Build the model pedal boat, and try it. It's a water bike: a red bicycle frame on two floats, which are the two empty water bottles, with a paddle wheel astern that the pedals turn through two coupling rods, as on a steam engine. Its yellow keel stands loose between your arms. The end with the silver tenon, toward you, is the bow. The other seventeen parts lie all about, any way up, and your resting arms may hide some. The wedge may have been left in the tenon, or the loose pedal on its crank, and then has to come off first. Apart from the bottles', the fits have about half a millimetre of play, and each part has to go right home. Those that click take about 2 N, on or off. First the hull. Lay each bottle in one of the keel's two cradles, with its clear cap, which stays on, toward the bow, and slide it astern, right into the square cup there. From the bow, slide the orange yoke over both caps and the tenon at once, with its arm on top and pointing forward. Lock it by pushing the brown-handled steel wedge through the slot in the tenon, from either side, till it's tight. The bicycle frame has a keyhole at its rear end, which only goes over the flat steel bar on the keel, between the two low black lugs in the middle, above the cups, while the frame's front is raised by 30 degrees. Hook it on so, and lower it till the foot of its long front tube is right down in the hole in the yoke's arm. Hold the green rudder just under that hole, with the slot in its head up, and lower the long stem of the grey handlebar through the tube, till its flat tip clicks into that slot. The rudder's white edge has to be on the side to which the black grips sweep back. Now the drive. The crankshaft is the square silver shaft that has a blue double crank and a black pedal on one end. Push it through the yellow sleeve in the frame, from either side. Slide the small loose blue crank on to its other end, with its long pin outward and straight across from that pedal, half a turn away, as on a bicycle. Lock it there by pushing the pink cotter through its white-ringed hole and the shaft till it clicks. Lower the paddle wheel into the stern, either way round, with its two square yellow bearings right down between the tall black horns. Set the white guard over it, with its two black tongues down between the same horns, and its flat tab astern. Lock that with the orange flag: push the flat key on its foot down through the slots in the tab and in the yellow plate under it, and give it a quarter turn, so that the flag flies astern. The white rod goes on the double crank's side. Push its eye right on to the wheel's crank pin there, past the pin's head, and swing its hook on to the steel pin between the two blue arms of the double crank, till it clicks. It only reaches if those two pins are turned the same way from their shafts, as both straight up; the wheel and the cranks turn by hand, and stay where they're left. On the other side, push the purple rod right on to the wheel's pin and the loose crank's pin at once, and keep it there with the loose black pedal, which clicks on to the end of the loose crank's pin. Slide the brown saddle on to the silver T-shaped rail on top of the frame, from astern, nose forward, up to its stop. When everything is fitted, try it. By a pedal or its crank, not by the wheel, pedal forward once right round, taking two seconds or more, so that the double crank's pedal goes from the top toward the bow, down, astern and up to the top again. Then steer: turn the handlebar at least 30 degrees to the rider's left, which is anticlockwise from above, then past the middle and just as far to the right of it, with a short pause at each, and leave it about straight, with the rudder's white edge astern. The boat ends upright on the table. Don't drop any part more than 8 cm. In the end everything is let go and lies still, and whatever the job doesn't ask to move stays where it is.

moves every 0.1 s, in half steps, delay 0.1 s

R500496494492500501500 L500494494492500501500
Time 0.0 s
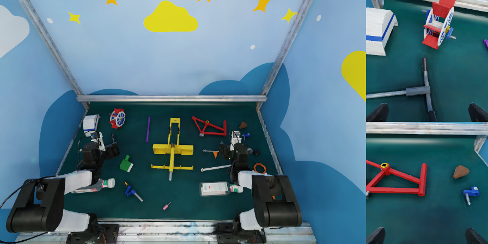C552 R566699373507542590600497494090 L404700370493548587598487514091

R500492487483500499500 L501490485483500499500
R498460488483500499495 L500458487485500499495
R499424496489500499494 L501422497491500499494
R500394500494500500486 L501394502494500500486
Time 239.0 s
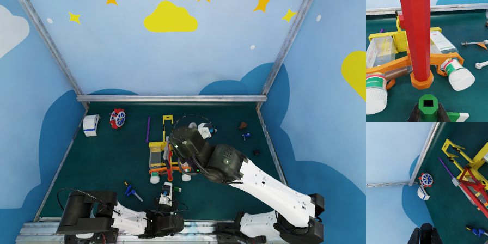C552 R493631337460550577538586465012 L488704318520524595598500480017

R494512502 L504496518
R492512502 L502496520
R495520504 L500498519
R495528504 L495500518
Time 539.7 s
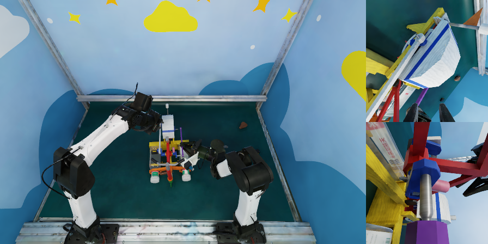C552 R498688365410508543498401515008 L476671381544579543546439565024

hold
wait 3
R496500499
R491500499
R489500499502498499493
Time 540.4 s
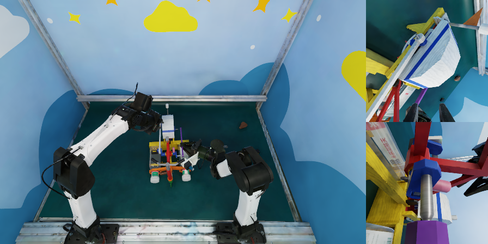C552 R498688365410509543498401516008 L476671381544579543546439565024

R487500498
R489502499
R494504500
R496504501
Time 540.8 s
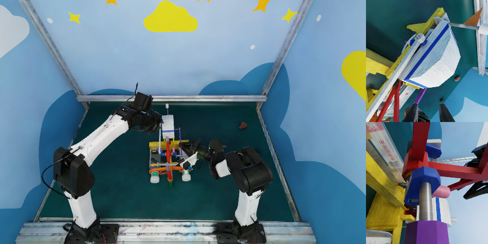C552 R497688365410508543498401515008 L476671381544579543546439565024

R498504501
R498506501
R498506501
R498506501
R498504501
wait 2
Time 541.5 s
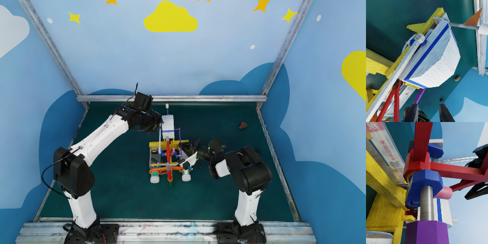C552 R496689365410509543498401515008 L476671381544579543546439564024

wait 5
R497500499
R495498497
R496498499
hold
hold
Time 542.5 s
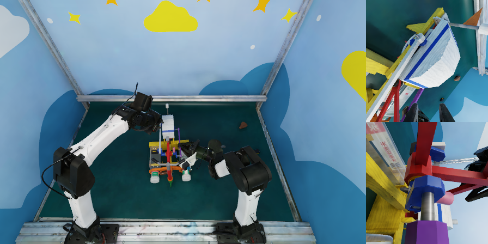C552 R496689364410509542497401515008 L476671381544579543546439564024

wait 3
R498500501
R494498500
R494500500
R496500499
hold
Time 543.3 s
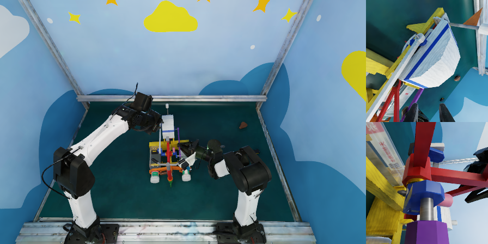C552 R495688365410509542498401515008 L476671381544579543546439564024

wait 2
R494498500
R488496502501500502493
R488496502
R490498501
R492500502
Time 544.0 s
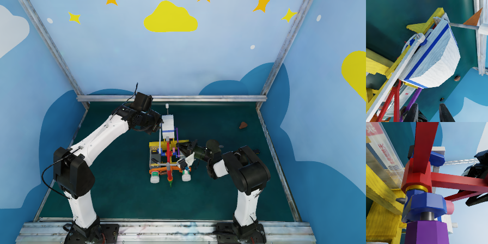C552 R493688364410508542497401514008 L476671381544579543546439564024

R492500501
R492500501
R496500501
hold
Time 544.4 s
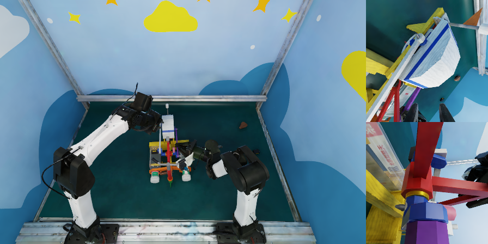C552 R492689364410508542498401514008 L476671381544579543546439564024

hold
hold
hold
hold
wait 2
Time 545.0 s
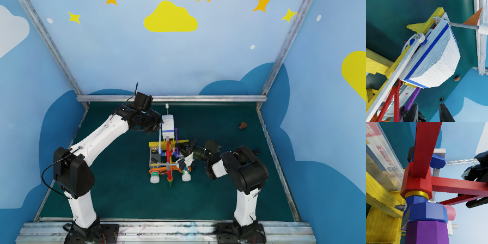C552 R492688364410508542498401514008 L476671381544579543546439564024

hold
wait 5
R500502500500498500517
R499500498500498500517
R504500492500496500514
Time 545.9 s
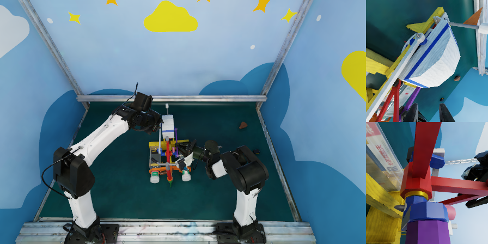C552 R492689364410508543498401514017 L476671381544579543546439564024

R512494486503494501500
R525492481503494501500
R534492476502494499500
R548496472
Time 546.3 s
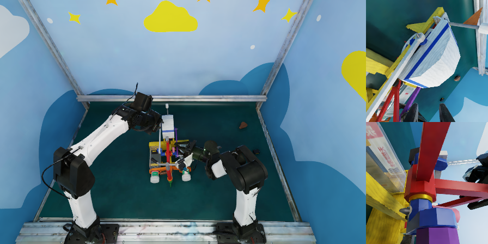C552 R492690364410508542498401515024 L476671381544579543546439564024

R551490471500496500500
R551492477488502502500
R549496484476506504500
R541494503466512505500
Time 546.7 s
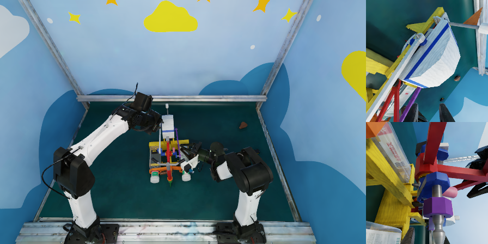C552 R499690362411510544498402518024 L476671381544579543546439564024

R538496519458518507500
R533490531453524509500
R533478542451528512500
R534466546454530513500
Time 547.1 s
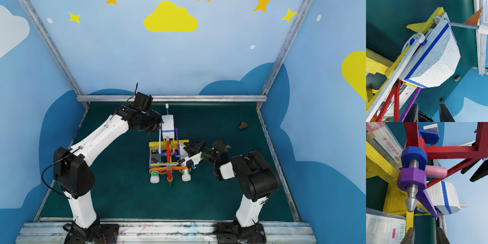C552 R503689365415516549502406534024 L476671381544579543546439564024

R538466545454532515500
R540480539452532515500
R543492534451534516500
R544498532453534517500
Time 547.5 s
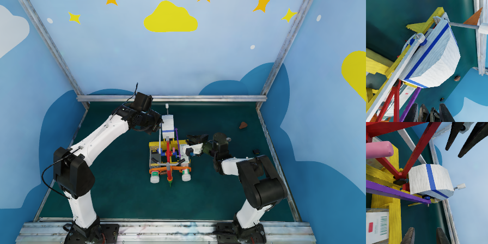C552 R507685373422522559514415550024 L476671381544579543546439564024

R546498531456536519500
R548496531458536520500
R550496530458536520500
R552496529461538521500
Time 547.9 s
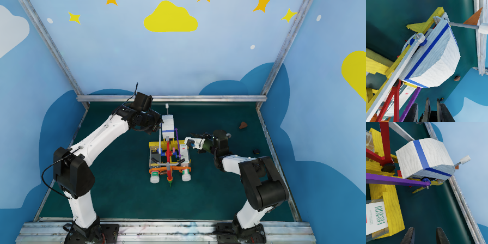C552 R512688378431531566529429564024 L476671381544579543546439564024

R553496527463538521500
R552498523464540520500
R554498523465540522500
R555498520467542521505
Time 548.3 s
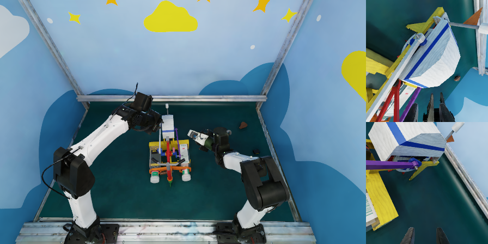C552 R518691382442540571546445569024 L476671381544579543546439564024

R557500519467542521505
R554500516471542520500
R551498515475538519500
R545496510478534518500
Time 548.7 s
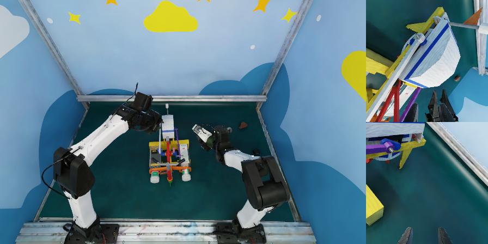C552 R525694384453548574563460566029 L476671381544579543546439564024

R534490508486522515500
R530490507490518514500
R527490506491516511500
R527490506493518511500
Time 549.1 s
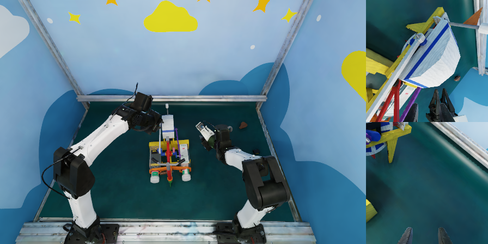C552 R529696385460553575573468561029 L476671381544579543546439564024

R526490508493518511500
R528492508493518511500
R526490508493516511500
R521488506496512508500
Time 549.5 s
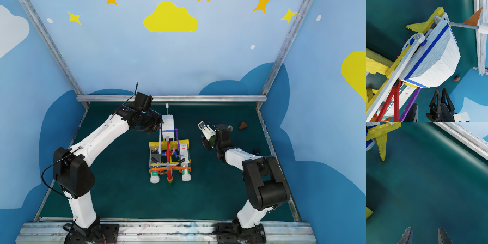C552 R531697386464555576578473556029 L476671381544579543546439564024

R515488506498506507500
R511488503499504504500
R509486503
R509486503
